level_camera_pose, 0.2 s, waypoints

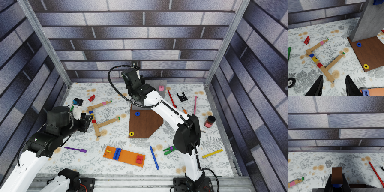R -45 566 611, 0 38 92, 100 -1 0, 14. L -279 614 382, 24 57 79, 95 1 -30, 38. Camera 875, 0 77 64, 100 0 0
R489641403500538592600499500014 L430654345524557579595501470038

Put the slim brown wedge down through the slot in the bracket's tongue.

R489643403499538593600500500000 L430653345524557579596501471040
